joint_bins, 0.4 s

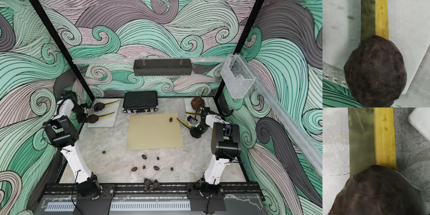R joints -6 106 65 -41 -11 -48, 356 -311 32, 18 17 -97, 67 -74 -1, 67. L joints 23 128 115 -62 7 98, 466 481 104, 29 -1 -96, -93 -26 -27, 93. Camera -128 -67 880, 65 0 -76, -1 -100 -1

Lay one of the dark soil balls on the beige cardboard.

134 115 146 100 131 140 172 128 128 128 128 128 128 255
